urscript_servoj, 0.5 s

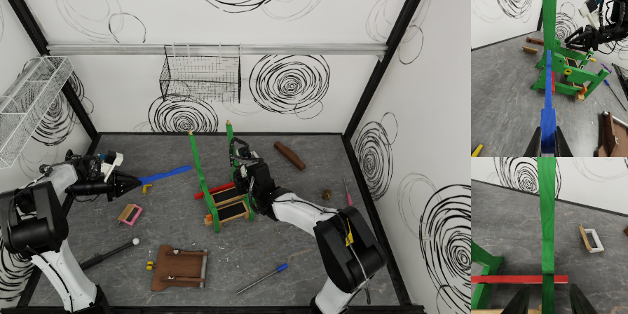R joints 29 96 55 9 7 4, 425 -85 149, 80 31 -52, 37 -93 0, 40. L joints 17 113 77 -59 75 75, 379 259 161, 28 -93 -25, -88 -35 31, 14. Camera -125 -53 897, 64 -1 -77, -1 -100 1
servoj([0.5082, 1.6815, 0.9677, 0.1586, 0.1193, 0.0695]) # right
rq_move(147) # right
servoj([0.2983, 1.9673, 1.3397, -1.0258, 1.3015, 1.3172]) # left
rq_move(218) # left

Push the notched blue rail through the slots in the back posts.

servoj([0.5121, 1.6920, 0.9697, 0.1957, 0.1292, 0.0778]) # right
rq_move(255) # left
